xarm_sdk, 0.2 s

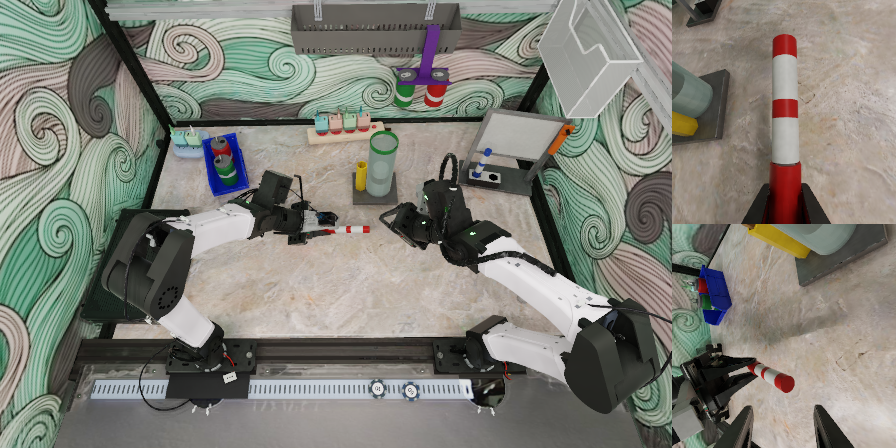R 267 -107 158, 51 58 -64, -15 -67 -73, 41. L 290 45 91, 16 -74 -65, -95 7 -32, 19. Camera -157 2 876, 51 2 -86, 0 -100 -2
right.set_servo_cartesian([267.4, -107.0, 158.5, -131.1, -14.8, -28.7])
right.set_gripper_position(361)
left.set_servo_cartesian([289.9, 45.2, 90.6, -154.0, -43.8, -112.6])
left.set_gripper_position(172)

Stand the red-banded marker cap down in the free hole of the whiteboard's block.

right.set_servo_cartesian([273.5, -116.2, 166.7, -128.8, -15.1, -37.5])
right.set_gripper_position(368)
left.set_servo_cartesian([294.0, 15.5, 91.7, -161.0, -53.3, -97.5])
left.set_gripper_position(0)
